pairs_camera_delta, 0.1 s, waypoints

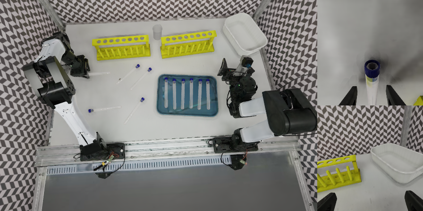R 348 -201 792, 8 -92 39, 99 10 4, 92. L -374 -170 906, 18 29 94, -8 -95 30, 41. Camera 836, 0 -30 -95

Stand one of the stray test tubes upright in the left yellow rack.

L: position x=+2 y=+0 z=+5 rotation rx=+0.5 ry=+0.4 rz=+0.7 grip=+1
